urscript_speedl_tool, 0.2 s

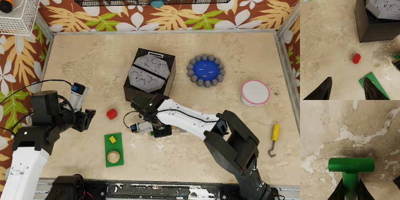R 7 844 245, 9 99 5, -16 -3 99, 20. L -261 692 272, 27 76 59, 91 0 -41, 56. Camera 866, -5 91 40, 100 5 0

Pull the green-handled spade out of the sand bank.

speedl(in_tool([-0.003, -0.003, -0.001, 0.00, 0.00, -0.03]), a=5) # right
rq_move(255) # right
speedl(in_tool([0.000, 0.000, 0.000, 0.00, 0.00, 0.00]), a=5) # left
rq_move(100) # left
